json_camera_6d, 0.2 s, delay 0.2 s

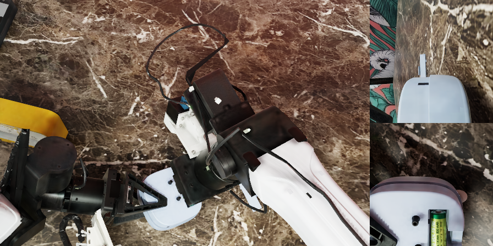R 4 94 676, -39 34 85, 83 -26 49, 22. L -48 131 703, 94 18 29, -34 42 84, 38. Camera 754, 0 -31 -95
{"right": {"position": [0.004, 0.094, 0.676], "rotation": [-0.391, -0.902, 0.183, 0.833, -0.263, 0.486], "gripper": 0.022}, "left": {"position": [-0.048, 0.131, 0.703], "rotation": [-0.029, 0.888, -0.460, -0.336, 0.424, 0.841], "gripper": 0.038}}

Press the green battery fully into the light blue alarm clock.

{"right": {"position": [0.011, 0.102, 0.673], "rotation": [-0.403, -0.891, 0.210, 0.835, -0.264, 0.484], "gripper": 0.000}, "left": {"position": [-0.050, 0.134, 0.709], "rotation": [-0.017, 0.880, -0.475, -0.355, 0.439, 0.825], "gripper": 0.022}}
